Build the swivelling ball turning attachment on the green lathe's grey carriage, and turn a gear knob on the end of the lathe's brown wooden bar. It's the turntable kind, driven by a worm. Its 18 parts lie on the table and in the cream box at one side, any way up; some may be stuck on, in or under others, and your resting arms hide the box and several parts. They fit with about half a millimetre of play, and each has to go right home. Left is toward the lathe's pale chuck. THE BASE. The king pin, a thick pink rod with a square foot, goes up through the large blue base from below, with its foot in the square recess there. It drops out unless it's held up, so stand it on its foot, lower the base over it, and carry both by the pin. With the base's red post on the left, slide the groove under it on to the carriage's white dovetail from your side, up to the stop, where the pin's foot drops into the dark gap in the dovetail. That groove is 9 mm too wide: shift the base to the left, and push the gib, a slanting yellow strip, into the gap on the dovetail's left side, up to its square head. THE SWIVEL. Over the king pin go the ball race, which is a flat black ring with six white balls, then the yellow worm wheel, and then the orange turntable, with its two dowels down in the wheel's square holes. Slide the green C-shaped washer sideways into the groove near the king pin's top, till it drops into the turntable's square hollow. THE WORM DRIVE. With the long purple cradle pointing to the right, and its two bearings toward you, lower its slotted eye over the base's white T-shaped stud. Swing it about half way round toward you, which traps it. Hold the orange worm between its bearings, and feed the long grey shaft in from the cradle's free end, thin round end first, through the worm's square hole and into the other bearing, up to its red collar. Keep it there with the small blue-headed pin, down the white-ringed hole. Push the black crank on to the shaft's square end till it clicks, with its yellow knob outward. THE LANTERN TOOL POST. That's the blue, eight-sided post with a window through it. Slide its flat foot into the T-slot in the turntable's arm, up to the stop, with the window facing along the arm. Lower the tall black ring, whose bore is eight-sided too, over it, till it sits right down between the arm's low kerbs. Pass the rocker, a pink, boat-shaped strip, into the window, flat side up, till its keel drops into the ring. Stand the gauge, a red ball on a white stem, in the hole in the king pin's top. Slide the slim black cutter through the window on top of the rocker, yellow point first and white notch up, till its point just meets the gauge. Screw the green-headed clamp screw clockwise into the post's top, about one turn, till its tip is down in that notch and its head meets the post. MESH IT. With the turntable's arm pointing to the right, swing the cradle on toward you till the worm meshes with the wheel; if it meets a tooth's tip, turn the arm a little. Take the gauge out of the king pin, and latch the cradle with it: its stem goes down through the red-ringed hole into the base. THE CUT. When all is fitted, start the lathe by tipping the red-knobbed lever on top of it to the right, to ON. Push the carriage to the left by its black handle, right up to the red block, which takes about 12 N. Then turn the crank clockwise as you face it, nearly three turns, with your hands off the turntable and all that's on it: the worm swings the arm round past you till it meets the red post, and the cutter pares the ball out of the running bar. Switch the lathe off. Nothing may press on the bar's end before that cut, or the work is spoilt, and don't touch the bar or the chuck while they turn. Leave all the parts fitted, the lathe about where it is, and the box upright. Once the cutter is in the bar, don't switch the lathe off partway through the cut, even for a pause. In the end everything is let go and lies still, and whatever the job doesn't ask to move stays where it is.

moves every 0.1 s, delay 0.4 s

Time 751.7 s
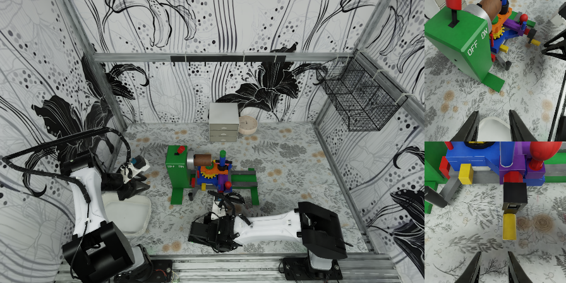C550 R503703324495574568600505501032 L440666339564569534546501411034

R503502500
R501502499
hold
hold
hold
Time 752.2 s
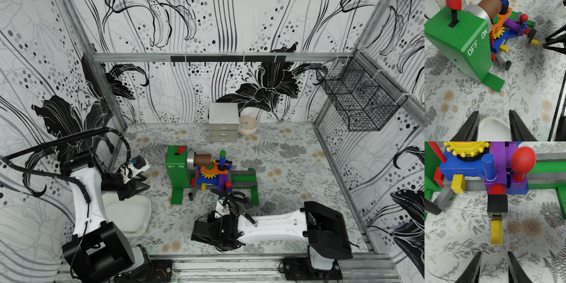C550 R507700326498571570600504498032 L440666339564569534546501411034

hold
hold
hold
hold
hold
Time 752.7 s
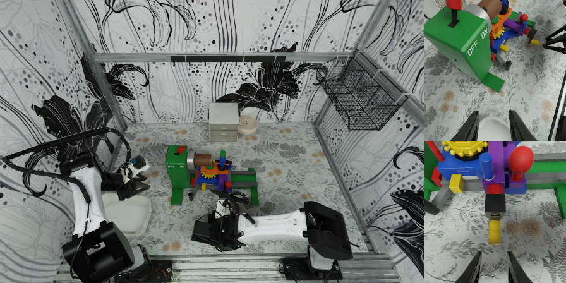C550 R507701326499571570600503498032 L440666339564569534546501411034

hold
hold
hold
hold
hold
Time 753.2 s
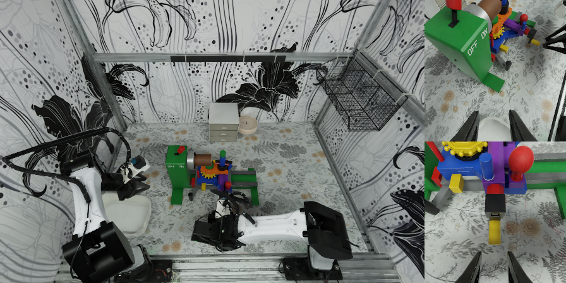C550 R507701326499571570600503498032 L440666339564569534546501411034

hold
hold
hold
hold
hold
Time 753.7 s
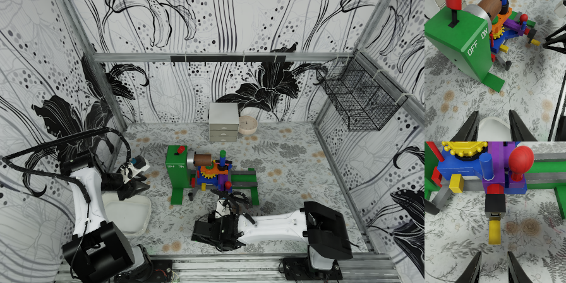C550 R507701326499571570600503498032 L440666339564569534546501411034

hold
hold
hold
hold
hold
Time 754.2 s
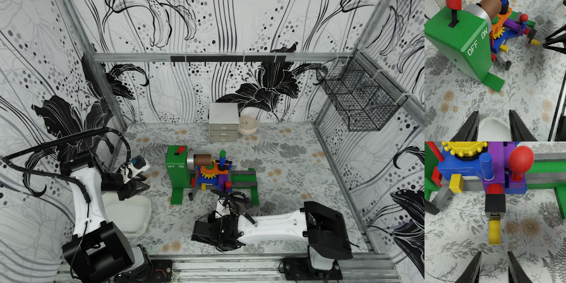C550 R507701326499571570600503498032 L440666339564569534546501411034

hold
hold
hold
hold
hold
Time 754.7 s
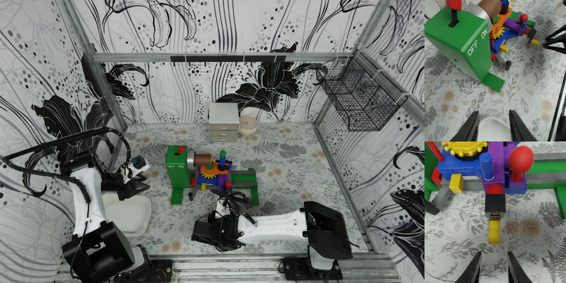C550 R507701326499571570600503498032 L440666339564569534546501411034

hold
hold
hold
hold
hold
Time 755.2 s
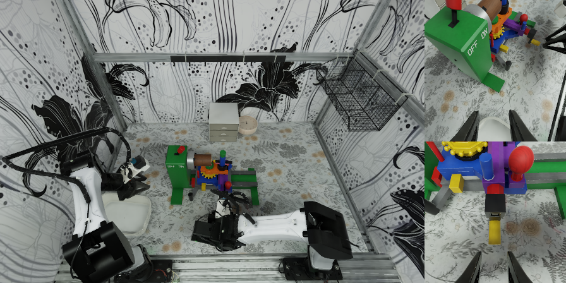C550 R507701326499571570600503498032 L440666339564569534546501411034

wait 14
R500505507
R499509512
R500513515
R500514515
R499512511
R497509508
R497508508
R499510509
